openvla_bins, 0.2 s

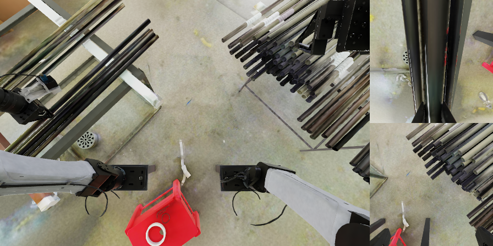R 264 -151 277, 0 -25 97, 100 0 0, 95. L -470 -32 510, 2 22 98, 76 63 -15, 17. Camera 539, -1 -23 -97

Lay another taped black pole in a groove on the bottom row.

128 128 128 128 128 128 255 130 130 130 128 129 128 0
